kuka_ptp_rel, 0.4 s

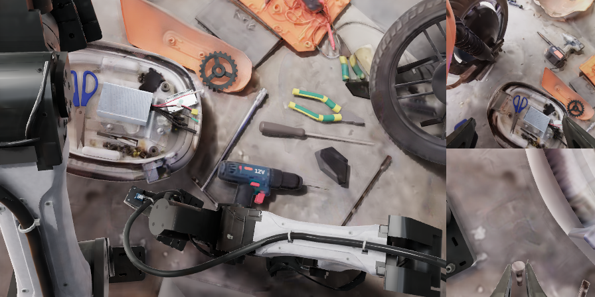R joints 77 87 48 -23 7 12, 97 107 66, 22 44 -87, 90 -44 0, 13. L joints 4 89 134 -90 -6 -12, 318 272 425, 69 17 -70, 30 -95 7, 91. Camera 48 154 884, 21 -22 -95, -5 -98 21

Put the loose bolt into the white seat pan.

R: PTP_REL {A1 0.01, A2 -0.10, A3 0.09, A4 -0.13, A5 0.01, A6 0.02}
R: GRIP(0.0)
L: GRIP(91.8)
